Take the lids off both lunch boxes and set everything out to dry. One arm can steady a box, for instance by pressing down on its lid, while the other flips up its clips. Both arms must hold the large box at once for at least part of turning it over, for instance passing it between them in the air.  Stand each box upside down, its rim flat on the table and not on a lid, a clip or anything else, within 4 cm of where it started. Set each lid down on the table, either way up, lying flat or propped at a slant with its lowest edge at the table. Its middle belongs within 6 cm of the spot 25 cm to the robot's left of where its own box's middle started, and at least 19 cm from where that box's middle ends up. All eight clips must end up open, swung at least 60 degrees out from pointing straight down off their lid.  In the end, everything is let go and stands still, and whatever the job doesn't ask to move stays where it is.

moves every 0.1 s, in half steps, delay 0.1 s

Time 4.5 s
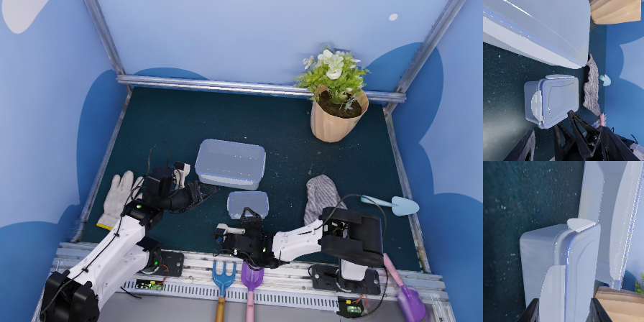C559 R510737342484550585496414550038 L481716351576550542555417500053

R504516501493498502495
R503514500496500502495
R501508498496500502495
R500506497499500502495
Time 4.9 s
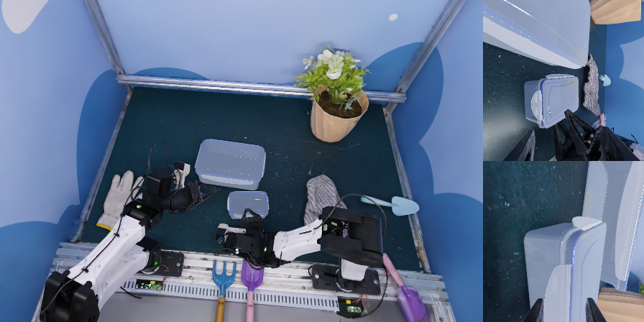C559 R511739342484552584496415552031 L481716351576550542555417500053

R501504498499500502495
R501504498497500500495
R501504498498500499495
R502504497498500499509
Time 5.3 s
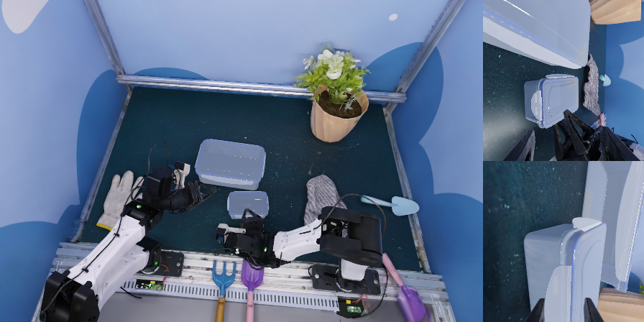C559 R510738342483551584497414552029 L481716351576550542555417500053

R501504498
R501504498
R502504497
R501504498
R501504498
R505528486490500497500
R510552473480498497500
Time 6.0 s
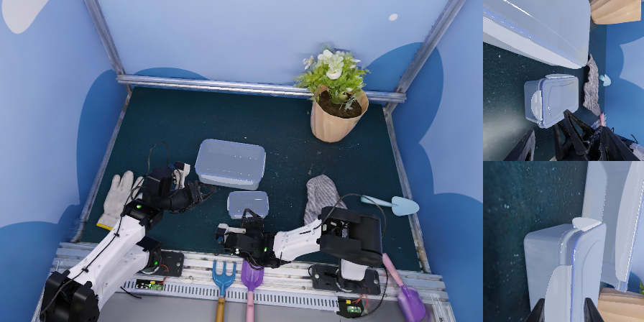C559 R510738342483551584498414552029 L481716351576550542555417500053

R517554468466498492500
R522554464452496487500
R527552455436492482500
R527552445419488481500
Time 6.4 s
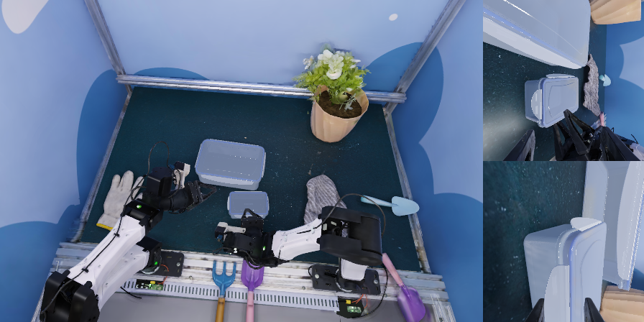C559 R510738342485556581501418557030 L481716351576550542555417500053

R527544438406486482500
R528538433399484481509
R525524441400486487500
R520512450403488489500
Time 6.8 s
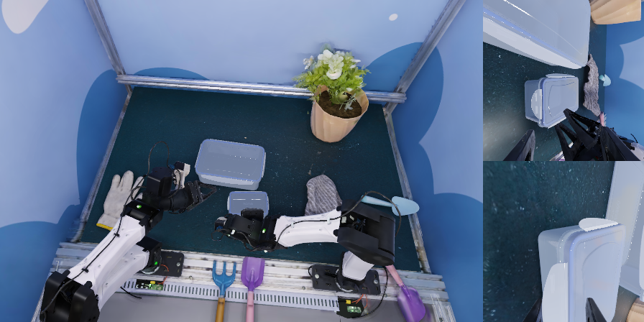C559 R510737341484581557500443582033 L481716351576550542555417500053

R518502463432492491509
R515494476459494491500
R517484478481496488500
R518472483491496488500
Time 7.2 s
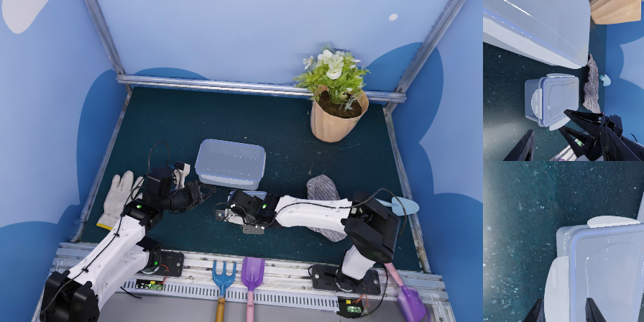C559 R511736338484593533500467594032 L481716351576550542555417500053

R512456477491498496520
R506440472490502503520
R502404477473526532511
R499370484457552557500
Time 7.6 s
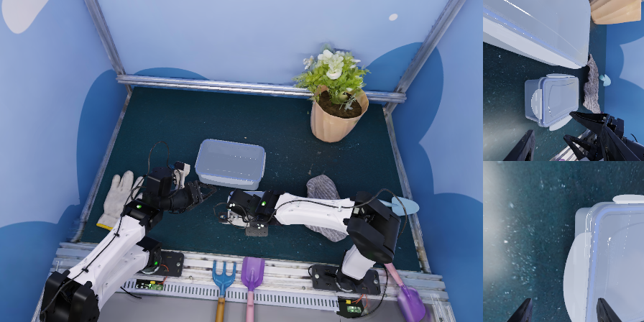C559 R515733333489597523502477597051 L481716351576550542555417500053

R501372508446572582500
R504390528440582593500
R519432532435584593500 L501496506503498500500
R527458530430582593500 L500492510
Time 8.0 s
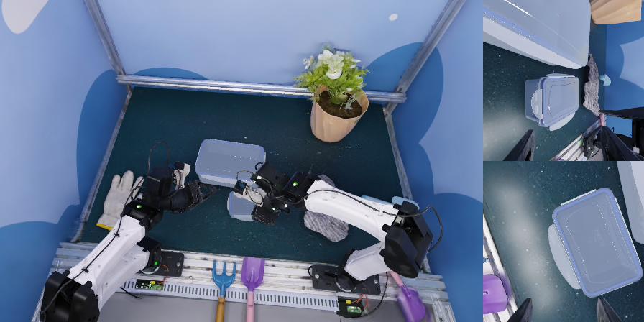C559 R520719338458590509549514586051 L481716351576550542555417500053

R530472537433580592500 L504496515507494498500
R528470546441580591500 L509498522511492496500
R523472552453572585500 L518514523513492492500
R521472558467564578500 L525524526513492490500
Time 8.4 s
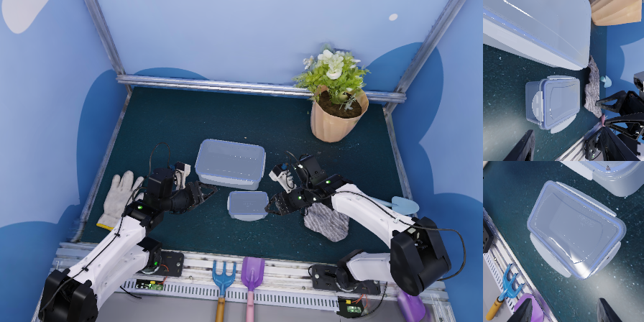C559 R531724343431572507568562538051 L482718352575549544555417499053

R508484559478554566500 L528538523510494490500
R502496557487548558500 L530538520510494490500
R497518538491534538500 L523536510506498495500
R499538522490524523500 L517534500501500498500
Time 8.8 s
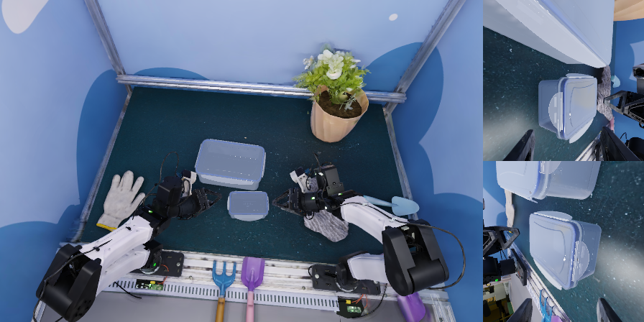C559 R534730346419556516557582502051 L486732350574553541557418502053

R496514522503512512500 L512510507
R495490526513506510500 L509492512506498495500
R494472531521502508500 L506482515508496493500
R495472526521500506500 L503484512506496495500
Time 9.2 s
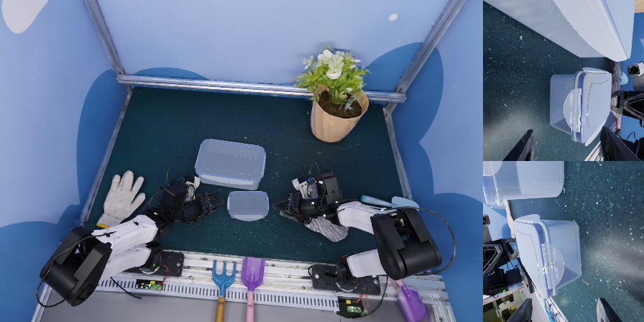C559 R534735346418554518554584492051 L487735350574553540558418502053

R496478522519500504500 L503488510505498496500
R497480518518498503500 L504490508
R496482515516498502500 L502490507
R498488509512498501500 L502494504
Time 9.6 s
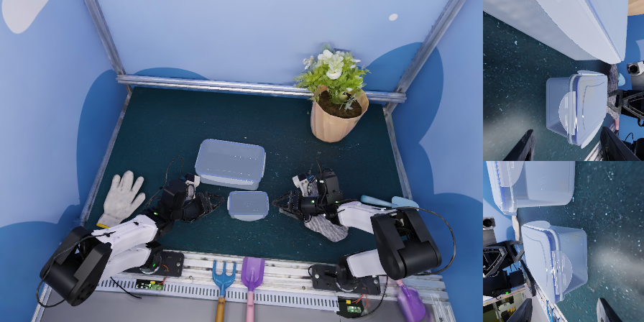C559 R534733348417552520552585495051 L487733350575552542556417501053

R500490507510498500500 L500496503
R499492504507498500500
R500494503
hold
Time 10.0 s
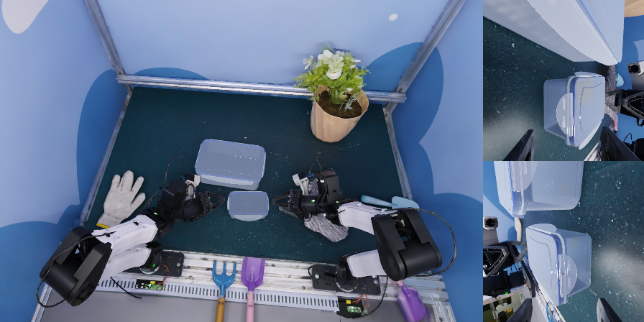C559 R534732349417551521552585499051 L487733351575551542556417501053

hold
hold
hold
R493504520503500500500 L501494508502496497500
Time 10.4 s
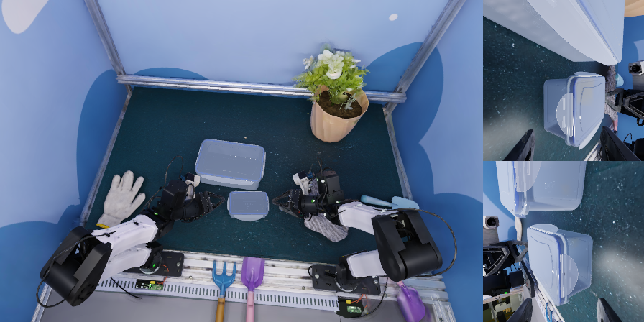C559 R534732349417551522552586500051 L487733351575551542556417501053

R484508541506500502500 L502486514505494496500
R475516544504502501500 L514484521508492493500
R467518538 L525484526510490490500
R462516521 L543496523509494492500
R459518511 L554508521506494492500
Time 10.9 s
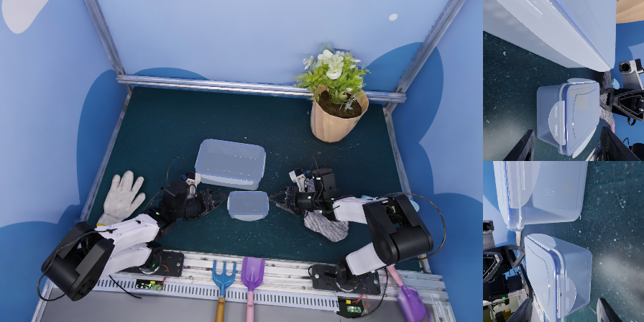C559 R530735353416550521551586502051 L490733353575549545555416500053

R467518508498506499500 L550512513504496495500
R475520504497506498500 L545508514504498495500
R487522498494504498495 L530494513506500495495
R492526494492502497495 L521496508504502498495
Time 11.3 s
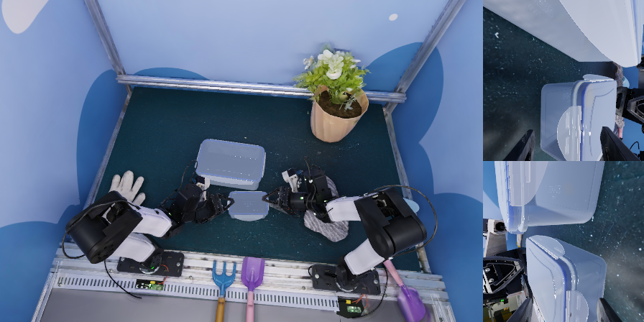C559 R525735353415549521550586504050 L496740352574553542557418503051

R498524493491504496494 L512494504504502498494
R499522494492504494494 L508496503501502498494
R499520494494504495494 L506496502501500498494
R501520496494504495494 L506496502501500498494
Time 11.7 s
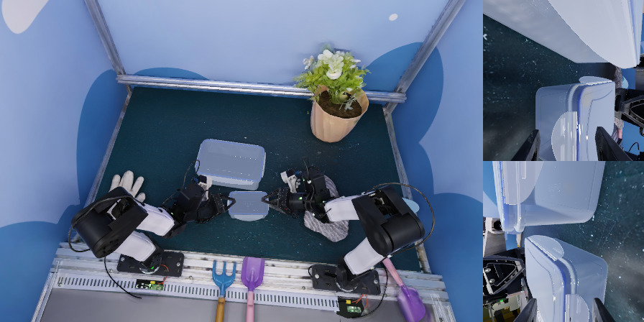C559 R525736353415549521551586504041 L496739352574552542557418502043

R501520496494504495494 L506496502501500498494
R501518496494504495494 L506496502501500498494
R501516496494502498494 L505498504500500500494
R501512498496502499494 L503500502500500500494
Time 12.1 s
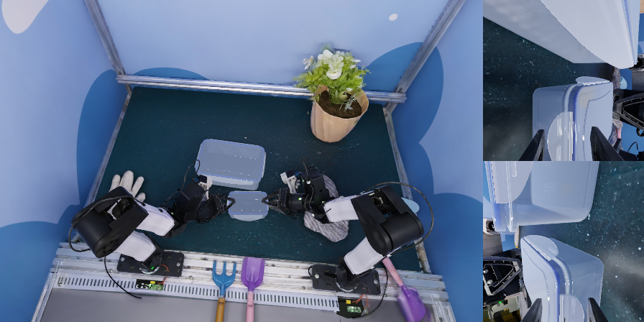C559 R525738352416550521552586502032 L497739352575551543556417501034

R501508498497502498494 L502502501500500500494
R501506498497502498494 L500502500500500500494
R502506497497500498495 L500502500499500502495
R502506497497500498495 L500502497499500502495
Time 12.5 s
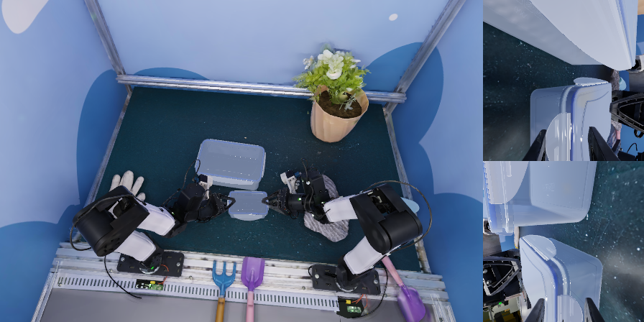C559 R525738353416550521551586502030 L497739353575551543556417501032

R501506496497500498507 L500502497499502502507
R502506497
R501506496
R501504496
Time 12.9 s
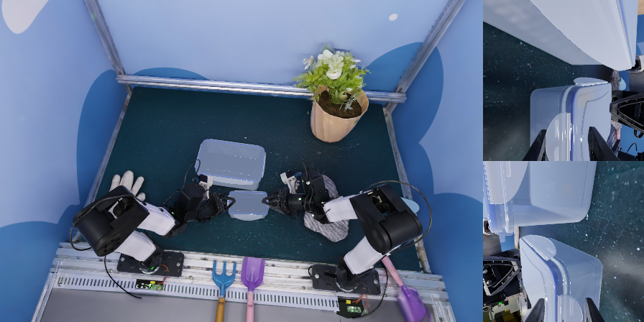C559 R525738353416550521551586501030 L497739353575551543556417501032

R501504496
R501504496
R510520490496500489500 L488520496498500513500
R520536487493502480500 L476540492496498525500
R526538485491502466500 L467546488494498538500
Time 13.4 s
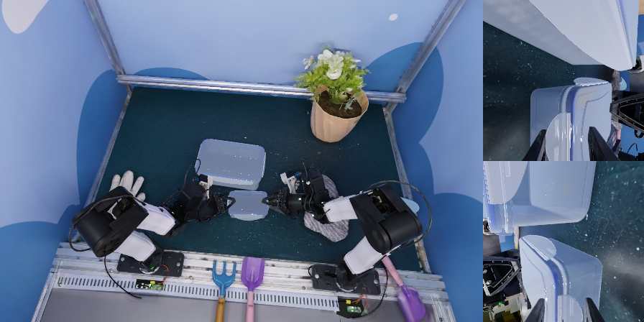C559 R525738353416550521552586501030 L497739353574552543557418502032

R533542480488502453500 L458552483491498548500
R542542477489504439500 L450550483491498561500
R551542476489504429500 L443550482493496570500
R557538478491504418500 L440542483494496578500
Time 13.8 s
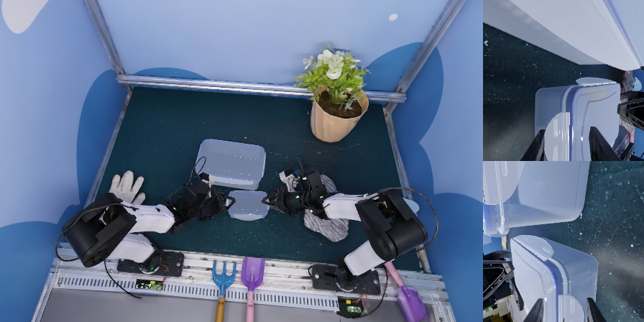C559 R525738353425564520565576500033 L496738353565563542569428502035

R562532477492506411500 L436536485496498585500
R538514489499502422500 L463514492499500574500
R514494498505498434500 L491494498503504560500
R512500497504496455500 L496498499503504540500
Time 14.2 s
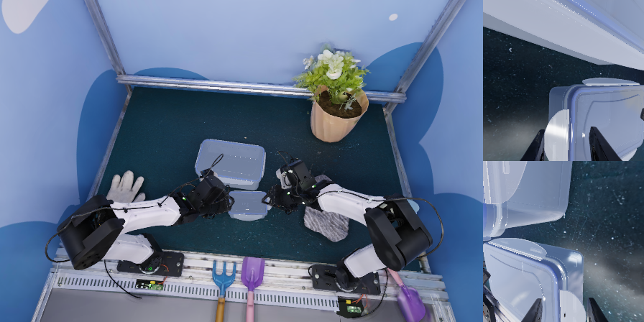C559 R527737353451585520587550500033 L494737353541581543589454503032

R511506498502498474500 L498502499502504521500
R507508500500498490500 L501504498502504507500
R503508500 L503504500502502501514
R499508502 L507504500
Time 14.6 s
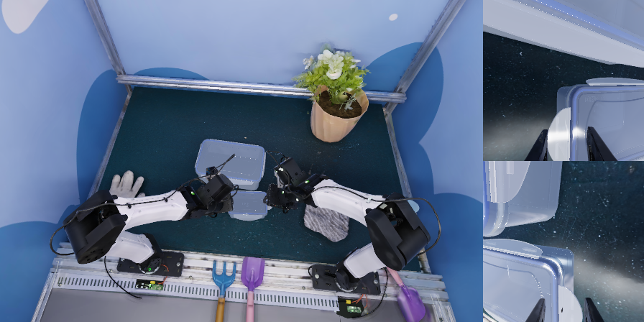C559 R528736353459589521591542500029 L493736352535583543592461501035

R493508502500498497500 L510504503500500500494
R493510500500498497518 L512504504500500500504
R492512497500496497518 L512504504500500500509
R491510496498496499510 L510506500500502500508
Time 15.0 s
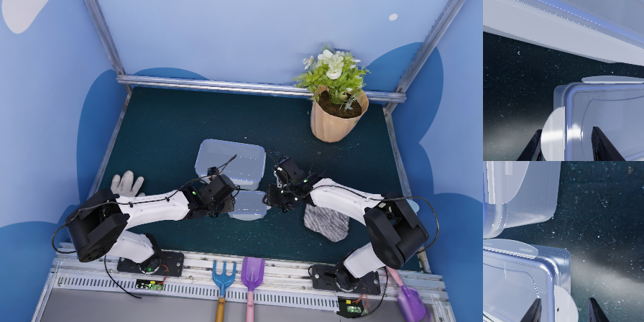C559 R527737353461590520592540500046 L494737352534584542593463500046

R494508495 L507504500
R496506495 L502502497498502499500
R500504493497496500500 L498502496
R505502494 L494500498
R508500493 L491496498
R508496496499496502487 L490494500500500500487
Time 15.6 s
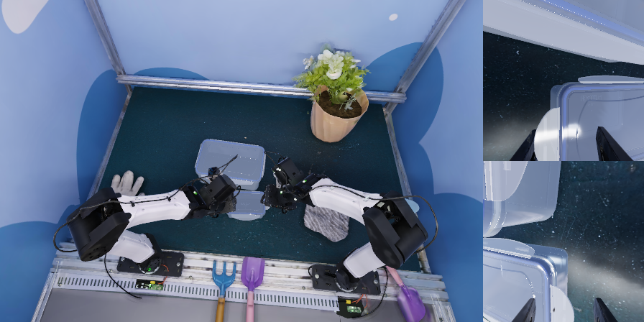C559 R527737353461590520592540501046 L494737352534584542593463500046

R508494499499498502487 L491492498501500498487
R510494497498500499480 L496492502500498497480
R510496497498500499487 L500496503500498497487
R510496497498500499481 L502494501500500497482
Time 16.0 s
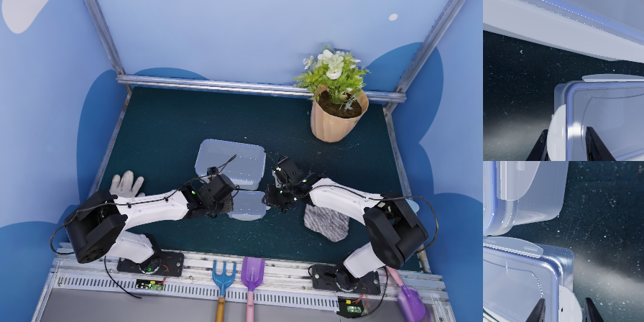C559 R527736353460589520591541502023 L493736352533585542593464500022

R508498499498500499487 L502496501500500497487
R507498498500500500482 L503496502501500496482
R503498500499500502487 L505496504499500494489
R504504498499500502491 L505496504499498494493
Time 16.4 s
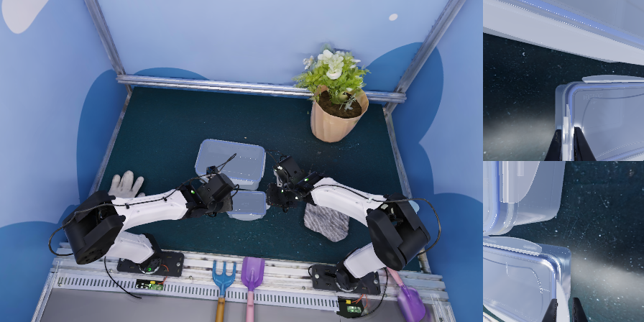C559 R528735353461590520592540502009 L492735352533584542593464499007

R504504498499500502492 L505496504499498494493
R504504498499500502492 L506496502499498494493
R504504498 L505496504499498494493
R504504498 L505496504499498494493
R504504498 L505496504499498494493
R502504497 L506496502499498494493
R502504497 L506496502499498494493
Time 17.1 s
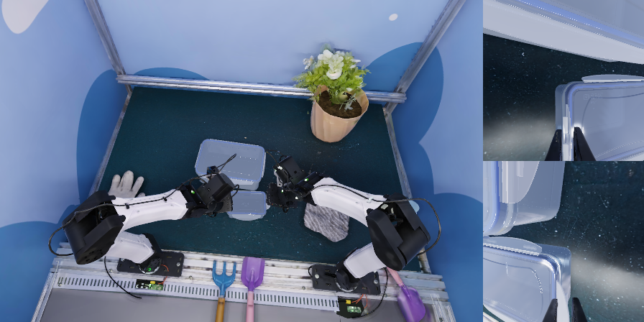C559 R528735353460590520592540501009 L492735352533584542593464499007

R502504497 L506496502
R502504497 L506496502
R502504497 L506496502
R504504498 L506498502
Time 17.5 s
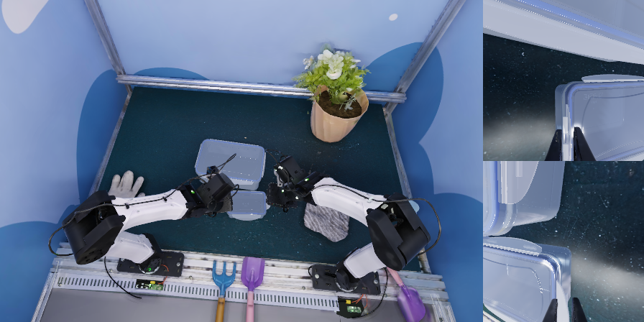C559 R528735353460589520591541501009 L492735352533585542593464499007

R504504498 L506498502
R503502492501502498492 L499500494500496497493
R502502487501504498492 L492502487500492500493
R502502474 L488502473499492502493
R498500463 L483506462499492504493
R495502446493500500492 L482516451494500508493
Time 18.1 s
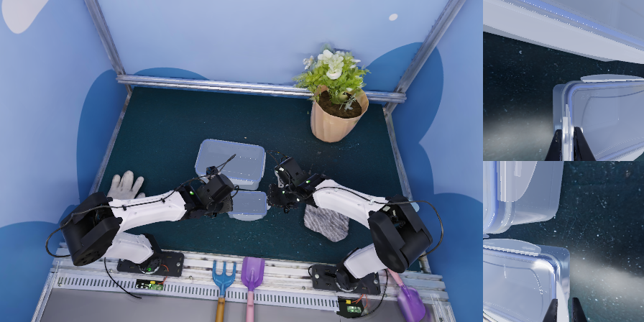C559 R528735351461589523592540502009 L493734350535583543592461500007

R494504438486496502492 L481524443489508512493
R493500457473494502492 L485518464477510510493
R493496472460494503492 L487512480466510509493
R493494500474496501492 L488504506480506510493
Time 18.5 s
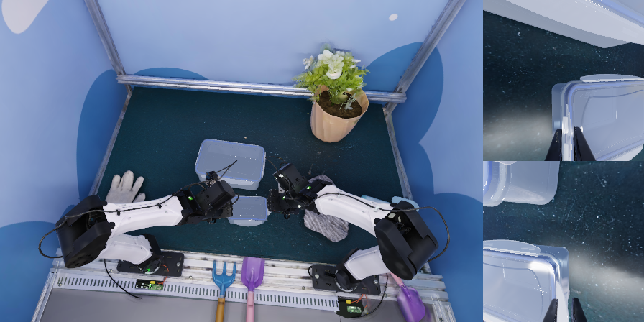C559 R528734348461590518592540499009 L493734347536585538592461502007

R494494518494498501492 L490500523500502510493
R498484513507500500492 L485492516513500512493
R499472512511500498492 L481484516516500515493
R496462509514500501492 L488474513519500512493
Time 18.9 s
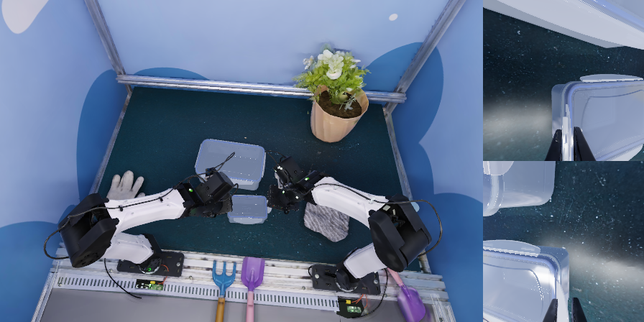C559 R528734349461591514592539497009 L493733348536587534592460504007

R488450509516498505492 L490466513521502508493
R486452509515498506492 L487474510518500509493
R486458509511498508492 L482486511516500512493
R484464508508498509492 L482494511514500515493
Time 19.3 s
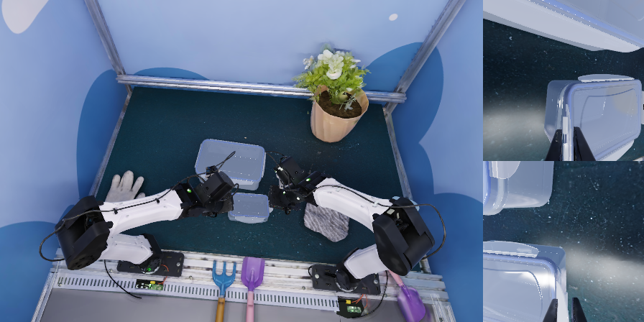C559 R530733349464592517593537499008 L495729348539584537590457502007

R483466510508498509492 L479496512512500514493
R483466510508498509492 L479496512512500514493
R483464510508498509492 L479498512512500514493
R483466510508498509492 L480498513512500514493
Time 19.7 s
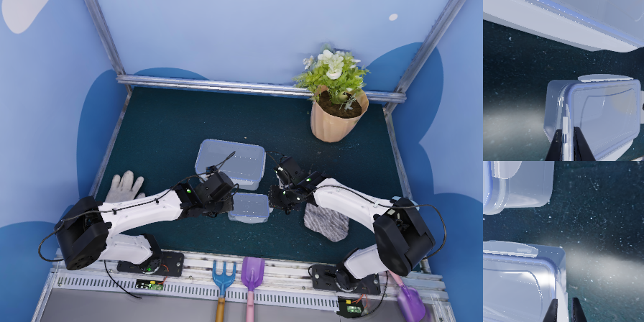C559 R529732349463591518593537499008 L494729348538584538591458501007

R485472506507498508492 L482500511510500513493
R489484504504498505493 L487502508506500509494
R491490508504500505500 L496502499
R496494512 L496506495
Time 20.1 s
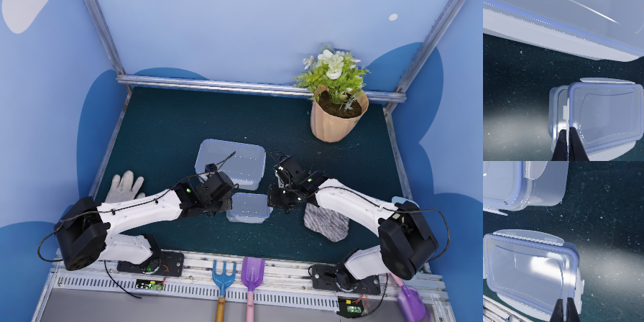C559 R528729349461590518592540501000 L492728350534584543593463499000

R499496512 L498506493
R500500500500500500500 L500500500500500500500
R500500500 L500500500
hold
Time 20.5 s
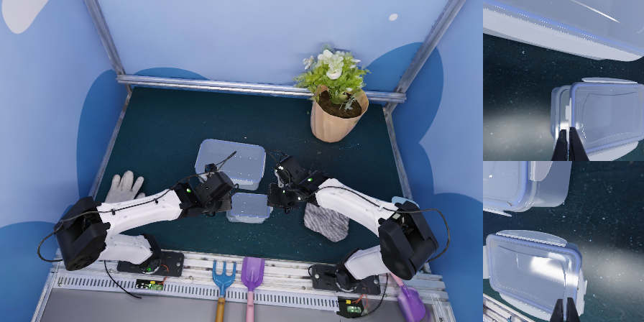C559 R527728349460590519592540501000 L492728350533584543593464499000

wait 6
R516502505503504500527 L512498504498510496527
R533504510506508499527 L524496508497518490527
R530510510507510500518 L525502514497512490518
R521522506504508501500 L522508517499504492500
R504534501 L521520508
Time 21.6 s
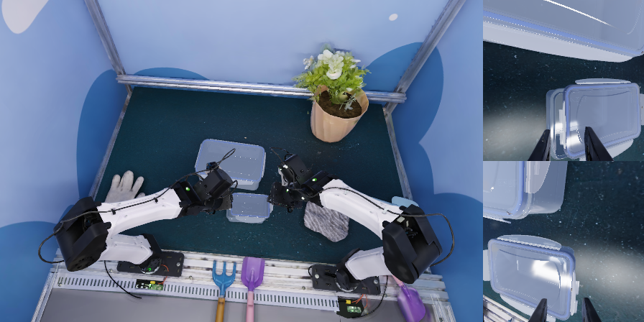C559 R530728350460589522591541500026 L494728352537583542592461495026

R496538502 L518526503
R496540495497504498500 L511532496496500499500
R500544490492502494500 L501540488494502505500
R502538487493502492500 L497534488494500505500
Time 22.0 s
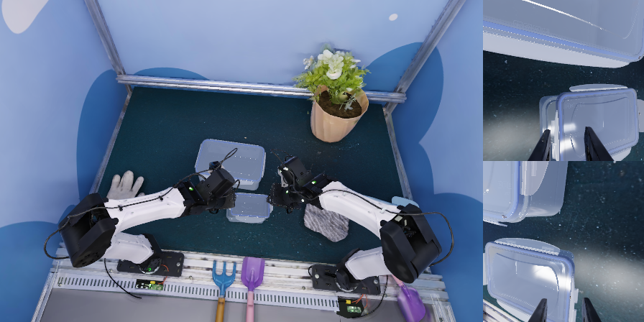C559 R529730350459588523591542501026 L496730353538582542592460494026

R506532489495502494500 L496528489495500504500
R506526492496504495488 L495522494496498502488
R508524493496504495488 L496520495496498502488
R509526492496504495479 L496518495496498502479
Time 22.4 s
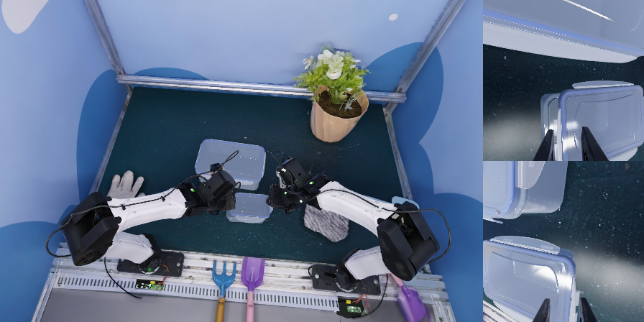C559 R529731350460589522591541501015 L496731352538583542592461494015

R507526490495504496485 L498518493494500501485
R502522491494502498500 L503516492493502500500
R502522491 L504516491493502500500
R502522491 L504516491494502498500
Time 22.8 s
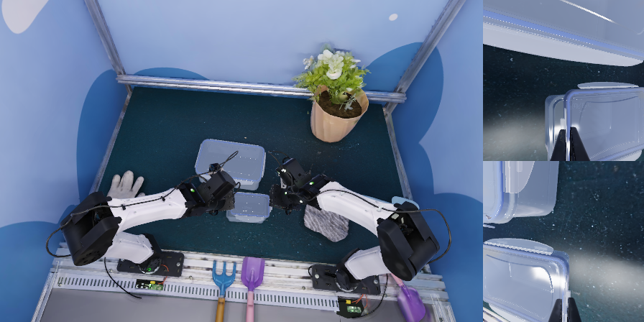C559 R530732350461589523592540498002 L495731353536583543592462495001

R502522491 L504516491494502498500
R502520491 L504516491493502500499
R502520491 L504514491493504500499
R502520491 L504514491494504501499
R502520491 L504516491494504501499
R502520491 L504514491493502500499
R502520491 L504514491493502500499
R502520491 L504514491493504500499
R500520490 L504514491494504501499
R500520490 L504514491494504501499
R500520493497498498519 L506514492494504498519
R499518494498498499519 L507514490494506498519
R499524492497498498514 L508518489493508500514
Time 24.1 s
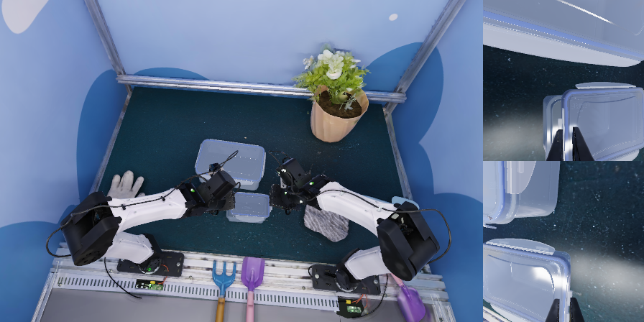C559 R528731351459588524590543499019 L497730353539581543591459495018

R508534486495500494500 L499528484490508503500
R510542480492498491500 L496534482491508506500
R511548476490498490500 L493538482487506508500
R511548476488498489500 L493538480487506508500
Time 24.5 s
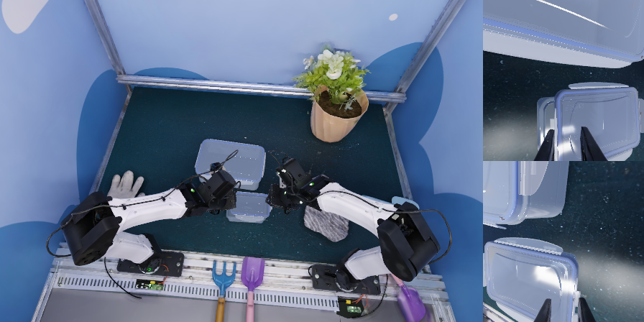C559 R528731351458587524590543499019 L497730353540581543591459494019

R511548476488498489500 L493534480488506506500
R511548476488498489480 L494532481488506506480
R512546477487498490480 L494532481488506506480
R507544478488498493494 L501528478488508503494
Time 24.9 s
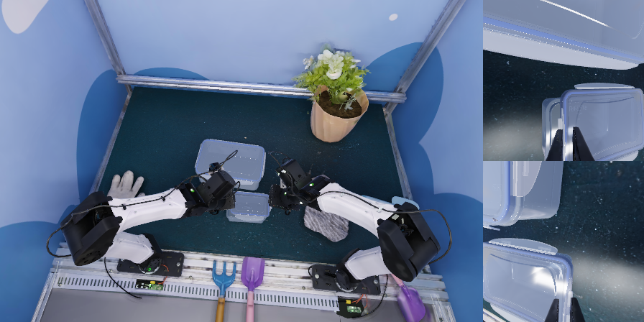C559 R529732351461588526591541498002 L495731354537582544592461495001

R504542475488496493500 L506526479487508500500
R502542477488496493500 L506526479487508500500
R504542475488496493500 L506526479487508500500
R502542477489494494498 L506526479487508500499
R504542475488494493498 L506526479489508502499
R504542475488494493498 L506526479489508502499
R504542475488494493498 L506526479487508500499
R502542477489494494498 L506526479487508500499
R502542477489494494498 L506526479487508500499
R504542475488494493498 L506526479487508500499
R504542475488494493498 L506526479487510500499
R504542475488494493498 L506526479487508500499
R500500500500500500498 L500500500500500500499
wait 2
L500506497
L500506497
L500506497
L500506497
L498506499
L500508497
R502498494500498500528 L498504493499500502529
R503494490500500500528 L496500489499500502529
R504498488498500499519 L491502488498500503519
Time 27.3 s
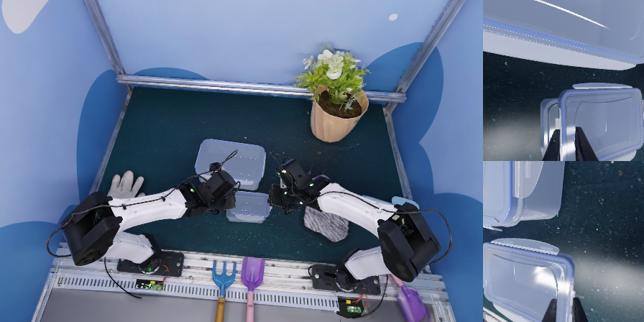C559 R528731351459587526590543499029 L497731353539581544591459494029

R512500491 L486504492496498505500
R510494497 L490498497
R510494497 L492496497
R510494497 L491496498
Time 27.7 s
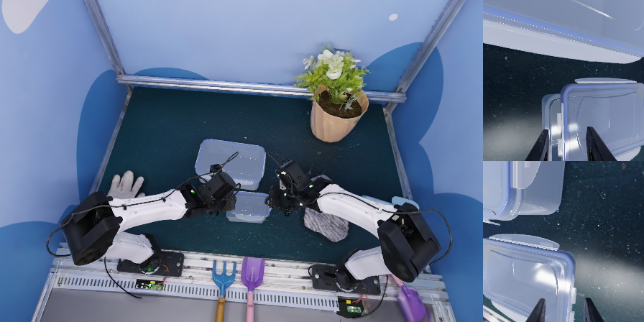C559 R528732350459588525591542499029 L496732352538582543592461494029

R508492499 L493496500
R508492499 L494494501
R506492502 L496492502
R503494502 L499492502
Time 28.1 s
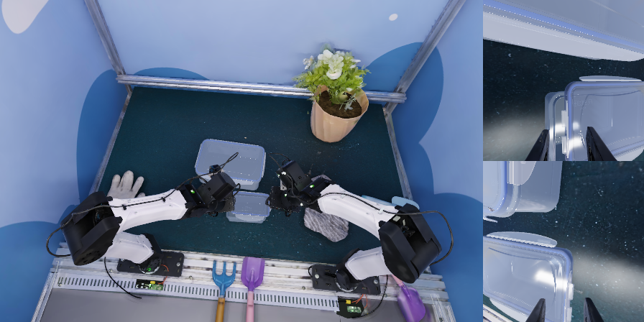C559 R529731349460588524591542499029 L495732352537583542592462495029

R502498504 L500492503
L500494503
L502496504
L502496504
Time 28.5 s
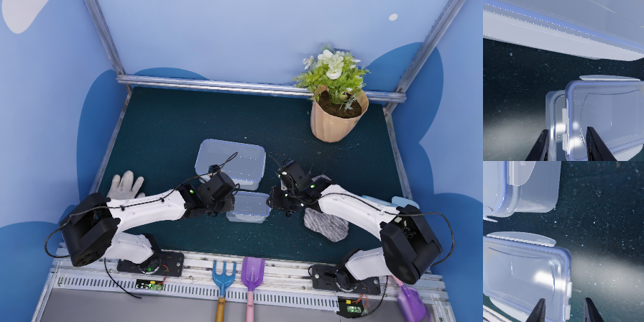C559 R529731349460589524591541499029 L495732351537583542592462495029

L502496504
L502496504
L502496504
L503496502
L503496502
L503496502
L503496502
hold
